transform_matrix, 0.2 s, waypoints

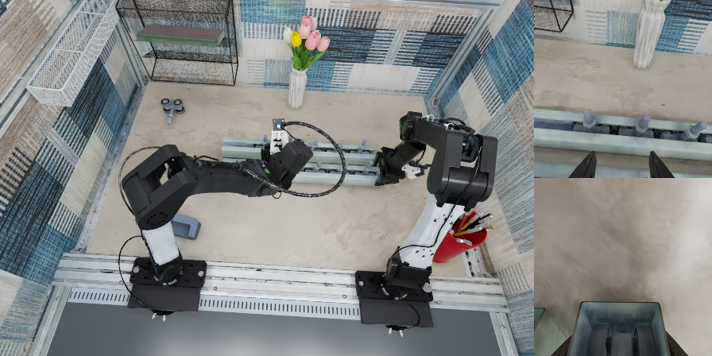R 344 -304 25, -1 26 -97, -100 0 1, 55. L 349 20 159, 91 0 -41, 4 -100 9, 39. Camera -191 41 877, 51 1 -86, 6 -100 2
right matrix: -0.002 -1.000 -0.007 0.344 -0.966 0.000 0.258 -0.304 -0.258 0.007 -0.966 0.025; gripper: 0.055
left matrix: 0.410 0.041 0.911 0.349 0.098 -0.995 0.000 0.020 0.907 0.090 -0.412 0.159; gripper: 0.039

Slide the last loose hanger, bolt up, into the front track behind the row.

right matrix: -0.003 -1.000 -0.008 0.344 -0.968 0.000 0.251 -0.304 -0.251 0.009 -0.968 0.021; gripper: 0.045
left matrix: 0.648 -0.011 0.761 0.385 -0.155 -0.981 0.118 0.156 0.745 -0.194 -0.638 0.120; gripper: 0.050
